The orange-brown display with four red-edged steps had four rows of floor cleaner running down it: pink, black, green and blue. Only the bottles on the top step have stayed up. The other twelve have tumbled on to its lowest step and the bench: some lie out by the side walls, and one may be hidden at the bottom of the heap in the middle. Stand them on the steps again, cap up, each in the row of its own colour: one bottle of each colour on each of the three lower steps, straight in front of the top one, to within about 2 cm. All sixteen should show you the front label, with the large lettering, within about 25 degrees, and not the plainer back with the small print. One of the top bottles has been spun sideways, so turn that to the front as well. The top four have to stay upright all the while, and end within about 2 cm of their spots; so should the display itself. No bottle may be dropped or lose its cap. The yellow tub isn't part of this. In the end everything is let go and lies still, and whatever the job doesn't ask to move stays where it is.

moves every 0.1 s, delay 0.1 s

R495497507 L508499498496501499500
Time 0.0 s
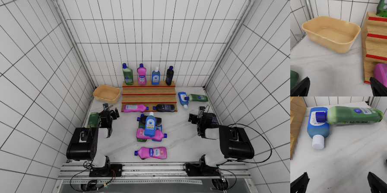C550 R602711374510551585599503487093 L428701380480536591597495523092

R489493514501501499500 L517497495493503498500
R483488525503502499500 L528493492489505497500
R479485531504504499500 L534486492488506496500
R480484533505505499491 L536486490487506496500
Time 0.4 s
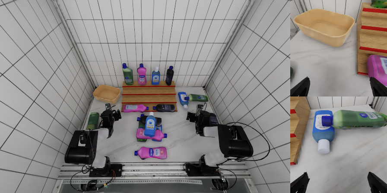C550 R596709380509549587599502489093 L436701378487544589598496517092

R482484533505506499491 L536493486484505496500
R483484533505507499495 L535498482482505496500
R482484533505507499500 L535498481481505496500
R481484533505507499500 L534495481482505497500
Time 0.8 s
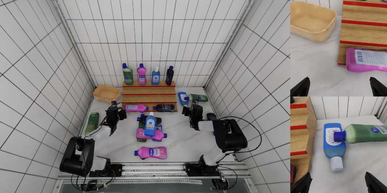C550 R588704391511544589599502487084 L450699374497557582599494508092

R481484532506508499500 L534493480483505497500
R481485532506508498500 L534492479483505497500
R481486532506509498500 L533491478483505497500
R481485532506509497500 L534490478482505497500
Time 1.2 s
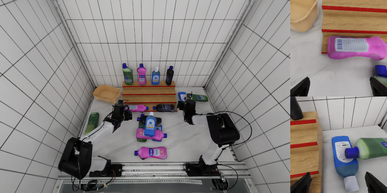C550 R580699402515539591599501483084 L462697369505570572600493501092

R481484532507509497500 L535491477481505498500
R481484531507510497500 L535495476480505499500
R481485531507510497500 L535498475479505500500
R481485530507511497500 L534498474479504500500
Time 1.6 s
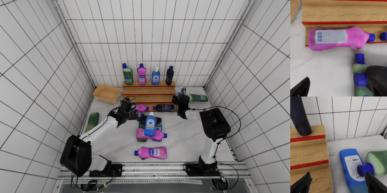C550 R573694412521532592598499478084 L474693365511578561599491495092

R480485530508511497500 L534497475479503500500
R480486529508511496500 L533496474480503501500
R480486529508511496500 L533496474480503501500
R480486529508511495500 L532497474480503502500
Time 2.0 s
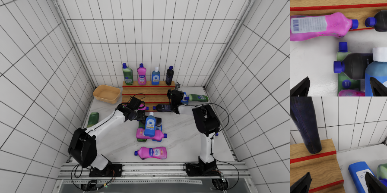C550 R563689424529522593595500470084 L488691358514589544599489489092

R480485529508511495500 L532498474480502503500
R481487526507510495500 L528498475482501503500
R483490522506509495500 L523499476484501503500
R490496512503507496500 L511499481488500503500
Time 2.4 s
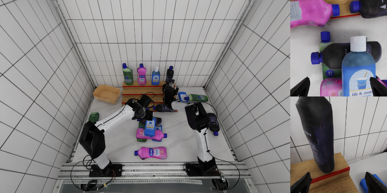C550 R557684434536512593593500464084 L499690354514594531599489487092

R493498509502506496500 L507499484490499503500
R493499509502506497500 L507498486491499503500
R492498511503505497500 L510498488491500502500
R490500510502504497500 L511498488492500502500
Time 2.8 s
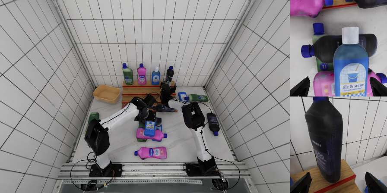C550 R554681439541506591591500459084 L503690350513597522599490487092

R493502505500503497500 L505499490493500502500
R493501505501503498500 L504498490494500502500
R494501504501503498500 L504498491494500502500
R493501505501503498500 L506497492495500502500
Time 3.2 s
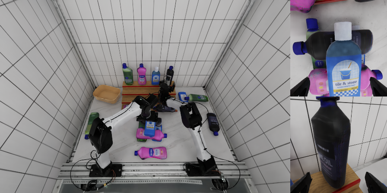C550 R552680441543504590590500457084 L505690348512598518599490486092

R492503505501503498500 L506498492495500502500
R491502505501503498500 L506499491494500502500
R491502505501503498500 L505498491494500502500
R494503503 L503498493495499502500
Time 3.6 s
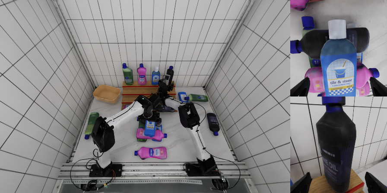C550 R550678443545501589589500455084 L508690347512598515599491486092

R496505501 L500498493496499502500
R498506500 L499499494497499501500
R498506500 L498499495
R497506500 L499499495
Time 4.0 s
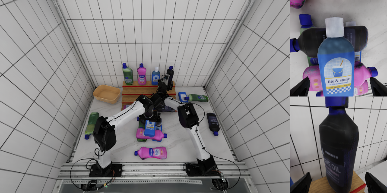C550 R550678443546501589589500454084 L509690347511598514599491486092

R497506500 L498499496
R497504500 L499499496
R499502500 L499498497
L500499499
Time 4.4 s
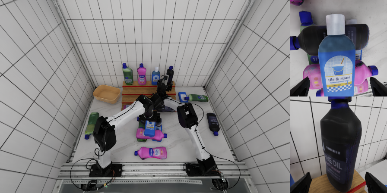C550 R549680443546501589589498454084 L508690346511599512599491487092

hold
hold
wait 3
R505498508500498500500 L500508501498500502500
R509497515501497500500 L500517501497500504500
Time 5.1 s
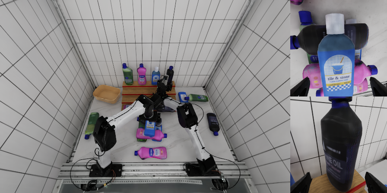C550 R549680443546501589589498454084 L509690346511599512599491487092

R513498524500495500500 L500528500494500506500
R518502531499494500500 L499534500493499508500
R519506533498495499500 L498534499493499508500
R515508531497496499500 L498531499494500507500
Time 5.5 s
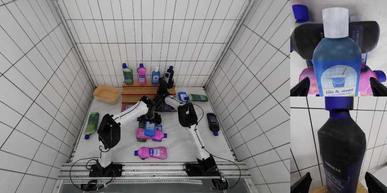C550 R554677451544499590590501456084 L509700346503600504599498487092

R507510523497496499500 L499522499496500505500
R502510517496496499500 L499516499497500503500
R499510510496497499500 L499509499
R498508506497497499500 L499504500
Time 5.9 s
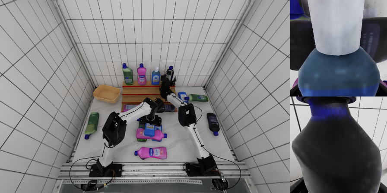C550 R557678457543500590590500457084 L509706345499600500599501487092

R499507503498498500460 L499502500500500500465
R499506502498498500460 L499502500500500500465
R500505502499498500474 L499502500500500501480
R501506502499499500477 L499502500500500501485
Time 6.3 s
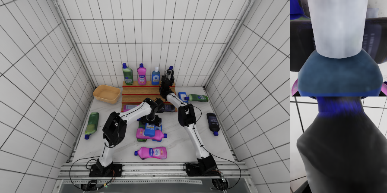C550 R556678457543500590590499457063 L508706345498600500599502487073

R500506502499499500477 L499502500500500500485
R499505502499498500477 L499502499499500500485
R497503500499496500490 L500497500
R497501499500494500490 L500491500
R496496499501488501490 L501481501
R495491499502484501490 L501472501
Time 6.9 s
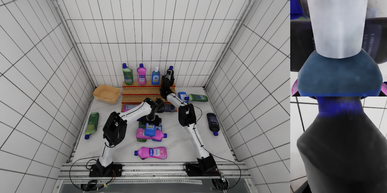C550 R556678457540500592592500460063 L509706346498600500599502487073

R495489500502481501490 L500459501501500498490
R496488500503480501490 L498452498
R497487500503479501490 L495450500504501498490
R497487500503478501490 L494450503507501498490
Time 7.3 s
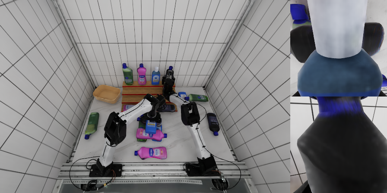C550 R554678457521499598598499479063 L511695348500600502599500488073

R496487500503477501490 L493456514514502499490
R496488499503477500490 L494459524521502498490
R495487498502476500490 L496462533527502498490
R494488497502476500490 L499460540531502496490
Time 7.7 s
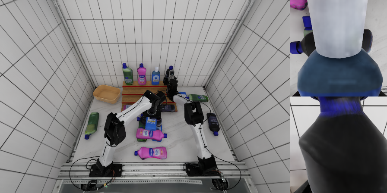C550 R554678458499498600600500501063 L510690352499599512599503487073

R494488496501476500490 L501459545534501495490
R493488495501477499490 L502460548535501495490
R493489494501477499490 L503462552536499495490
R492488494501477499490 L504461555537498494490
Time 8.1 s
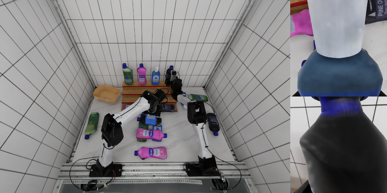C550 R553678458477497597597499523063 L511687363501594535599505485073

R491488493501476499490 L506460558538497494490
R491488494501476499490 L507457560539497493490
R490489494501476499490 L508453562540496492490
R489488494503476499490 L507451564540496492490
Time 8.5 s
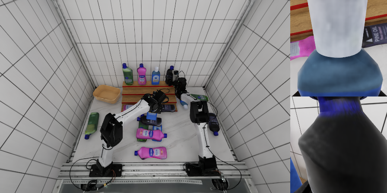C550 R553678458459499591591499541063 L513688374501584554599507486073

R488491493502475499490 L506448565541495492490
R487494493501475499490 L507447566541494493490
R488499492500476499490 L508450565541493494490
R489504492498478500490 L509455564541492494490
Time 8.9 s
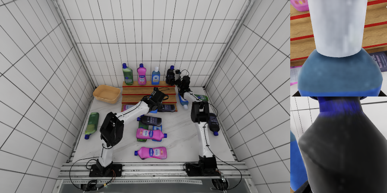C550 R553678458441499580580499559063 L516684389504567575599508488073

R490505492498483500490 L507460562540492495490
R490506492497486499490 L505460560540491494490
R491506493497490499490 L504457555538491493490
R491506494497493499490 L503452550537492491490
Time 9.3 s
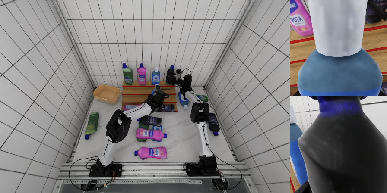C550 R552678457430499571571499570063 L521687406501543590599512493073

R492506494498495499514 L502448541533493490490
R492506495498496500511 L502444534531494489490
R492506495498496500510 L501438529529495488490
R495504497 L501435527528496487490
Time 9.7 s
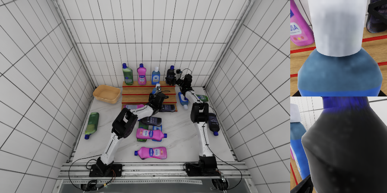C550 R551679456427500568568500573073 L522692415499529596599514496073

R499503496 L500436525527496487490
R503503494 L500440524526496487490
R509498489 L499445522525497488490
R514483485 L499448520524497488490
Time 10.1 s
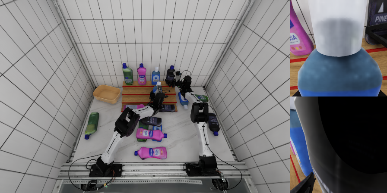C550 R552686455427503568568503573074 L524690420500520598599511497073

R519469482506500500500 L497446515521498488490
R520459483508500500500 L496443511519498488490
R520458485509500500500 L496440508518498488490
R515457490510500500500 L497440507517498488490
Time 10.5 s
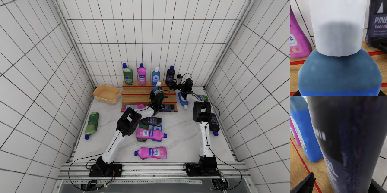C550 R555691449426507567567508574074 L524691423500514599599511498073

R513456492511501500500 L497443506516498489490
R512456493511501500500 L497444506515498489490
R513456492511502500500 L497448505514498490490
R514456492511501500500 L496457503512498491490
